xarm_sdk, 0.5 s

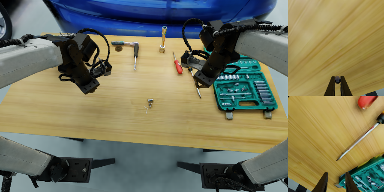R 335 -217 98, 0 0 -100, 76 -65 0, 30. L 307 239 73, 1 6 -100, -72 -70 -5, 9. Camera 57 -3 575, 41 3 -91, 4 -100 -2
right.set_servo_cartesian([335.1, -217.0, 98.0, 179.9, -0.2, 49.7])
right.set_gripper_position(274)
left.set_servo_cartesian([307.2, 239.3, 72.7, -177.1, 1.9, -45.7])
left.set_gripper_position(84)

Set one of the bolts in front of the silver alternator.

right.set_servo_cartesian([318.0, -134.8, 95.0, 180.6, 0.1, 72.5])
right.set_gripper_position(269)
left.set_servo_cartesian([338.6, 327.0, 81.8, -172.4, 0.3, -68.0])
left.set_gripper_position(50)
